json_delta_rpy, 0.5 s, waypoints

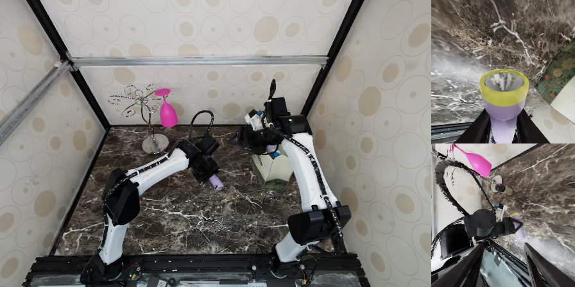R 335 -147 324, 29 67 -68, 11 -73 -67, 65. L 321 -60 118, 10 -35 -93, 51 -78 35, 36. Camera -120 -59 878, 64 -2 -77, -1 -100 1

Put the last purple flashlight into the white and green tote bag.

{"right": {"position": {"x": -0.1, "y": 0.0, "z": 0.0}, "rotation": {"roll": 0.1, "pitch": 0.0, "yaw": 0.0}}, "left": {"position": {"x": 29.6, "y": -21.2, "z": 68.0}, "rotation": {"roll": -22.3, "pitch": -11.2, "yaw": -13.1}, "grip": 0.21}}
